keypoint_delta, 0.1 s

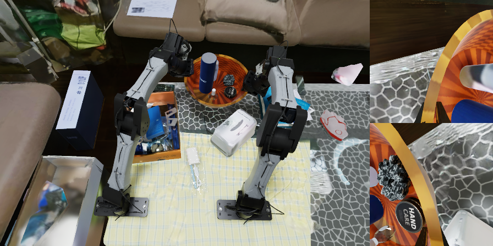R 244 736 609, -33 87 38, 83 45 -32, 11. L 21 733 708, 51 75 42, 86 -40 -32, 11. Camera 899, -1 86 52, 100 1 0

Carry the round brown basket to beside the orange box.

R494526524514504502496494509 L492520522498500502519491495
